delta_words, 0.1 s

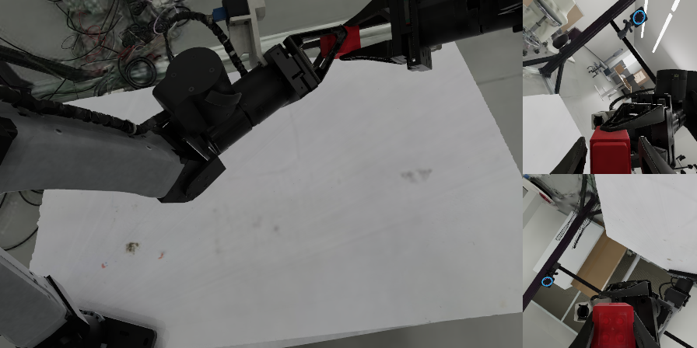R 67 352 351, -87 44 21, 6 51 -86, 31. L 43 346 350, 80 -8 60, 29 -82 -50, 48. Camera 562, -11 89 44, 99 12 0

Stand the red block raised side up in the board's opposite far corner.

R right 0 tipaway 0 close 16 L right 3 down 4 away 1 tipleft 1 close 33
